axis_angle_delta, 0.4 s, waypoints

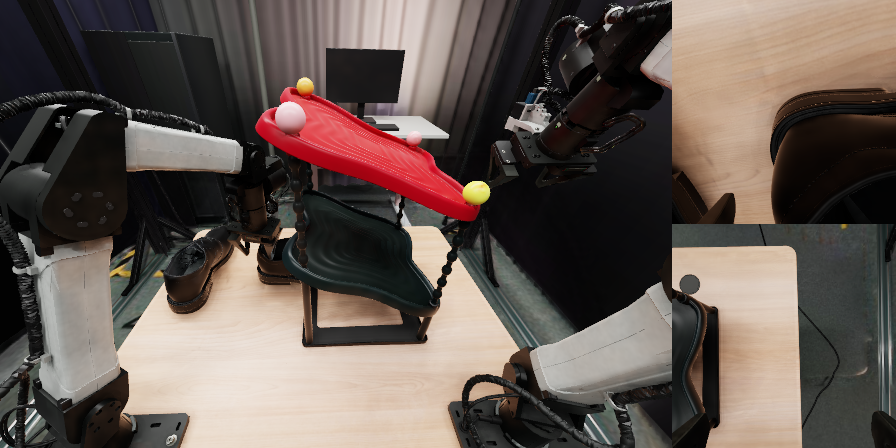R 280 -362 297, 46 -2 -89, -1 -100 2, 94. L 337 154 79, 3 4 -100, -19 -98 -5, 58. Camera -120 -8 487, 82 -4 -58, -4 -100 2

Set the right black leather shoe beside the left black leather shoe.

right position: 0.0 0.0 0.0
left position: 0.0 0.0 -1.4; rotation: 0.27 0.48 0.83 1.7; gripper: 5.8
